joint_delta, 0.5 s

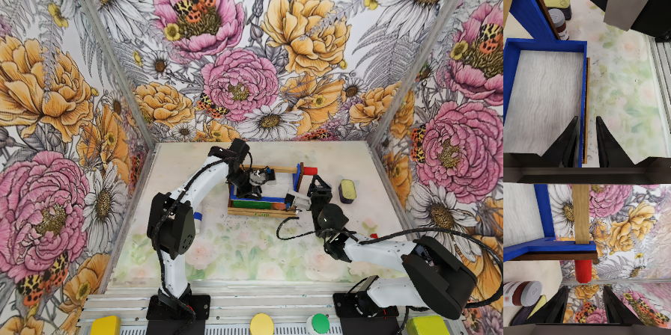R joints 40 78 25 55 40 -90, 349 -158 217, 100 -1 2, -2 -1 100, 51. L joints -26 110 99 -64 34 61, 332 38 165, -6 -59 -81, -100 4 5, 24. Camera -126 71 889, 63 -1 -78, -1 -100 0

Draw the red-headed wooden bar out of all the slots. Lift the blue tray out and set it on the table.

R500499501479500503499 L495513517529529511501
